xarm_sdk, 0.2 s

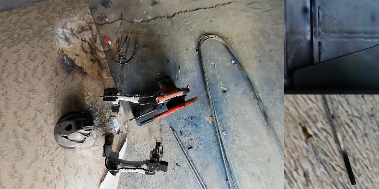R 450 -145 149, 27 31 -91, 96 -9 26, 31. L 349 283 81, 41 25 -88, 51 -86 -1, 21. Camera 273 96 1194, -3 20 -98, 99 16 0
right.set_servo_cartesian([450.2, -144.9, 148.6, 164.2, -18.9, 89.6])
right.set_gripper_position(280)
left.set_servo_cartesian([349.2, 283.5, 80.5, -179.6, -28.4, 30.5])
left.set_gripper_position(188)

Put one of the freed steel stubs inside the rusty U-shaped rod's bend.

right.set_gripper_position(287)
left.set_servo_cartesian([330.5, 272.9, 107.6, -179.7, -28.9, 30.6])
left.set_gripper_position(0)
